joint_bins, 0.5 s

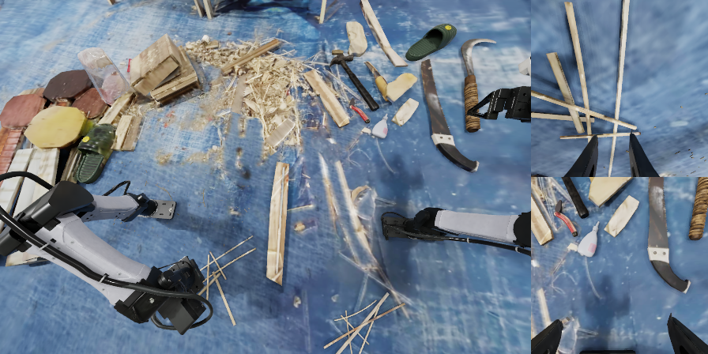R joints -14 78 98 -85 -6 -11, 273 -538 303, 45 1 -89, -2 -100 -2, 92. L joints -129 105 74 -61 -1 99, -198 239 60, 4 1 -100, 74 67 4, 25. Camera -82 -2 722, 32 7 -94, 8 -100 -4

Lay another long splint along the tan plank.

128 128 128 128 128 128 255 120 126 120 133 128 126 71
